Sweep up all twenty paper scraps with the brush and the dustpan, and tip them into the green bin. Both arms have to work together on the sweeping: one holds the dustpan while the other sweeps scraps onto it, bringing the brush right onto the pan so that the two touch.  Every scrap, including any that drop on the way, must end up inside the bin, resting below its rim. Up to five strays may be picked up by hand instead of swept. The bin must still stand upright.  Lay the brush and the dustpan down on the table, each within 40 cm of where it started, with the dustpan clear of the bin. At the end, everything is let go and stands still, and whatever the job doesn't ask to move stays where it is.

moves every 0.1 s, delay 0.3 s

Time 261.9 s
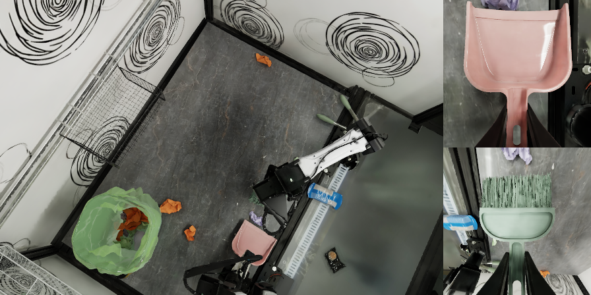C579 R550767275503599510407499537022 L520797197528591531585492447025

R499537489505508498490 L500505498
R491529482503506499490 L502505498
R486518475501504501490 L503505497
R482505467500503502490 L503505497
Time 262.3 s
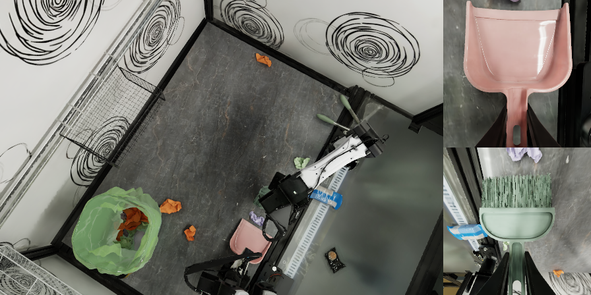C579 R556773269507599513413500549022 L518800198524592530585496447025

R479497461498502503490 L503505497
R484495467494502504490 L503505497
R491494476491502505490 L503505497
R495500483487502507490 L503505497
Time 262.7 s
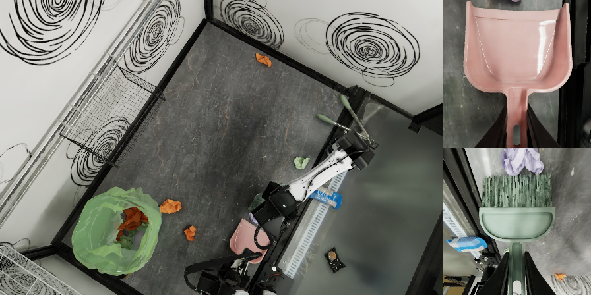C579 R551780261508599515414499551022 L517800198523592530585496447025

R492506483483502509490 L503505497
R489510477485502508490 L503505496
R483509468486502507490 L503504496
R479508462487501507490 L503503496
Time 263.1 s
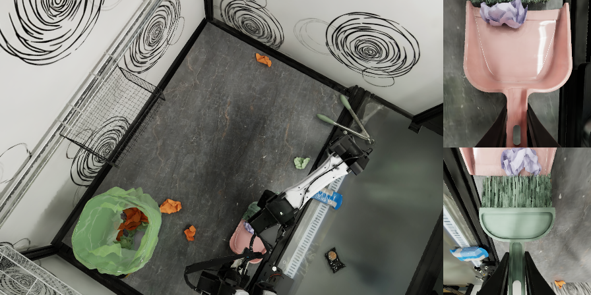C579 R547781255504599510414499551022 L517801198523592530585496447025

R479510464489502506490 L503503496
R488496478491502506490 L503502496
R497483494493501505490 L503502496499501499490
R505474509495501504490 L504502497
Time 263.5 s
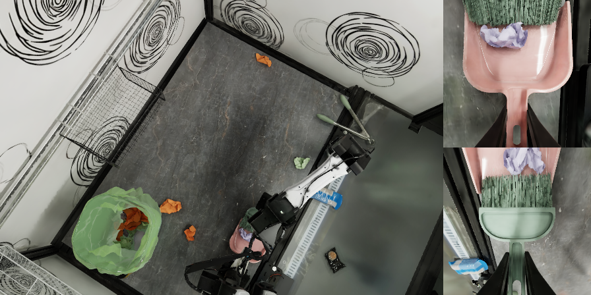C579 R544784249500600500414500551022 L517801198523593530586496449025

R510466517496501504490 L504501497501502499490
R517465525496501503490 L504501498
R520469530 L504500499502502498490
R523477532 L505500499502501498490
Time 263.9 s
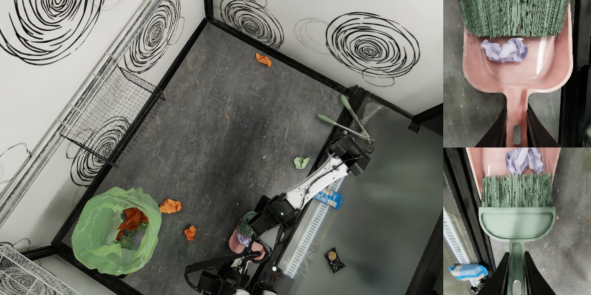C579 R544782247497600496414499551022 L517801198522593530586496449025

R522482529 L505499499502501498490
R519486521 L505499499502501498490
R516488517 L505499500502501498490
R514490513498498499490 L505499500502501497490
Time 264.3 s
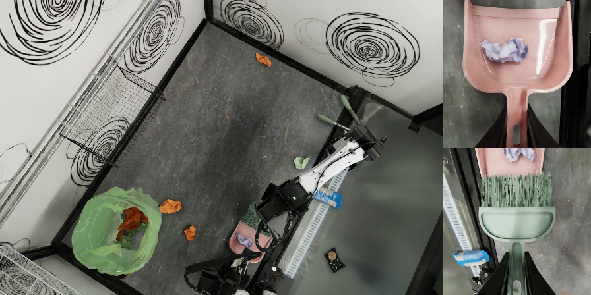C579 R548774257494600495415498553022 L517801198523592531585497448025

R513491512 L505499500502501497490
R512492510 L505499500502501497490
R512493509 L505499500502501498490
R511493508 L505499500502501498490
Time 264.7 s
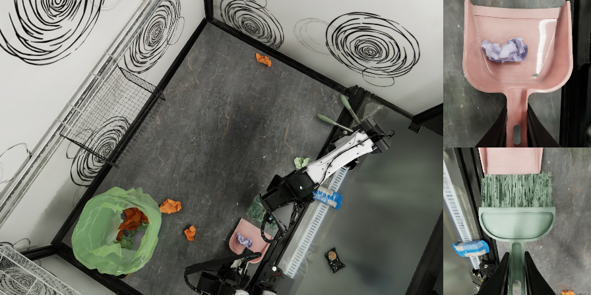C579 R552771263495600495415498552022 L517801198523592531585497448025

R509494505 L505499500502501498490
R506497502499500500490 L502498499501501499490
R504501499499500499490 L499498498500501500490
R503503499500500499490 L497497498500500501490
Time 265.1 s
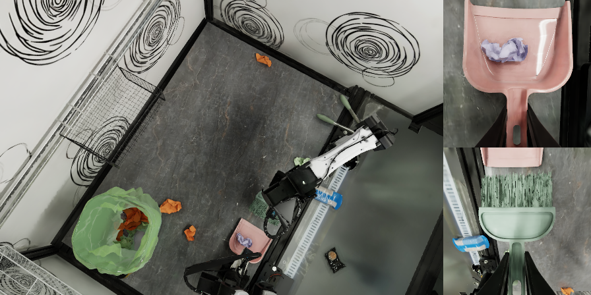C579 R554769266495600495414499552022 L517801198523592532585497448025

R502503499 L497497498
R502503499 L497497498
R502503500 L497498498
R502502500 L498497499
R502502500 L498498499
R502502500 L498498499
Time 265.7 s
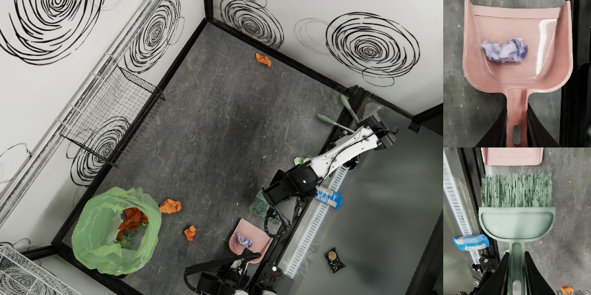C579 R554769266496600495414499552022 L517801198523592532586497448025

R502502499 L498498499
R502502499 L498497499
R502502499 L498498499
R502502500 L498498499
R502502500 L498498499
R502502500 L498497500
R502502500 L498498499
R497501508501507498490 L497497500
R493500516503514498490 L496497500
R491499523504519497490 L495496500500501502490
R490496527505522497490 L495496500
R490493527505523497490 L495496500501502502490
R491491527505523497490 L495496501
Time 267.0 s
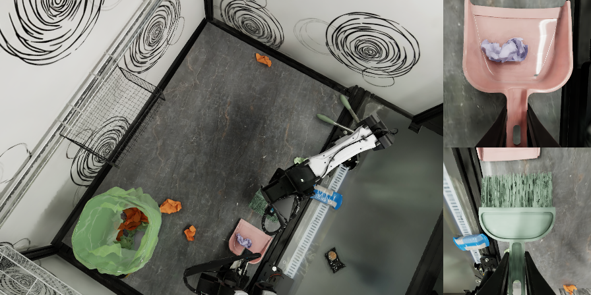C579 R554770269498600497418500557022 L517801197522592531586497448025

R492492527505523497490 L496496502
R493492528505523497490 L497496502
R493492529505524497490 L497496502
R492492529504524498490 L497496502
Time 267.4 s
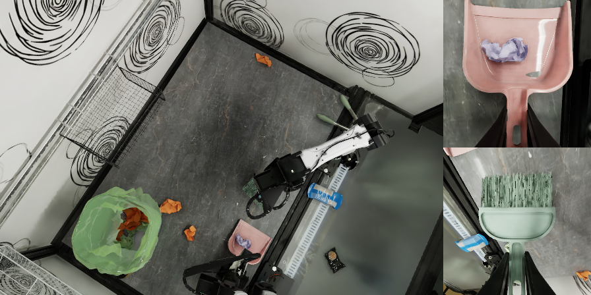C579 R551770278502600502433500574022 L516801197521593530585497448025

R494493532503525499490 L498486505505501500490
R494494534502526499490 L499477508508501499490
R494495535501527500490 L501470509510500498490
R493495534500528500490 L505468511511501496490
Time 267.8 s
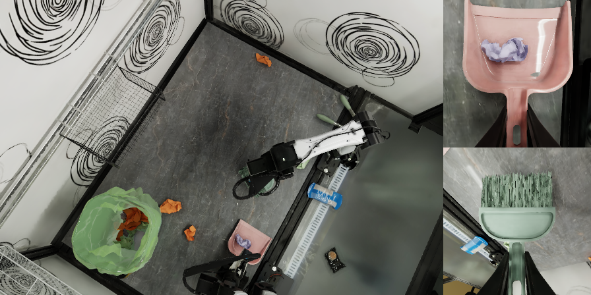C579 R548769287506600504452499588022 L516801197521593530585497448025

R492496532500528501490 L509469513511501494490
R492496531499527501490 L510470514511501493490
R492496531499527501490 L506475520511501493490
R492495532499527501490 L501480525510500494490
